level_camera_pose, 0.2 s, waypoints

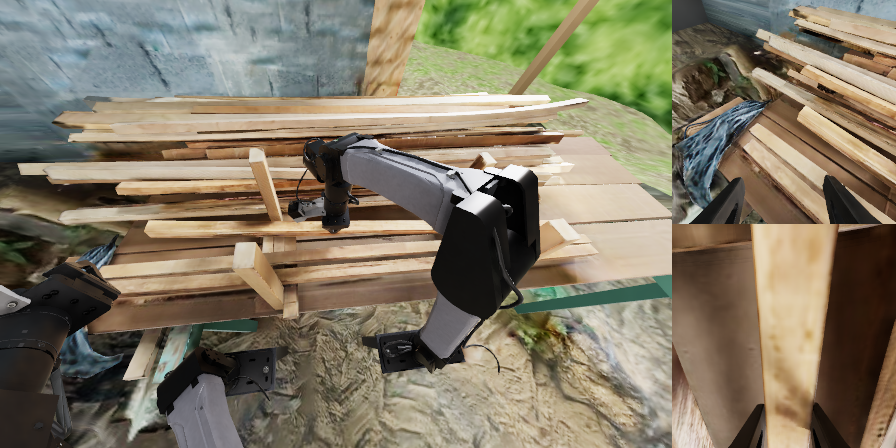R 16 464 270, -3 100 0, -7 -1 100, 34. L -365 283 61, -62 45 64, 71 -1 70, 60. Camera 551, 5 86 51, 100 -5 0
R504616318497600500493499600034 L409571265438545564571499570060

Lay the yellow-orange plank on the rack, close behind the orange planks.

R505620315501600500491500600000 L409571265438545564572499570060
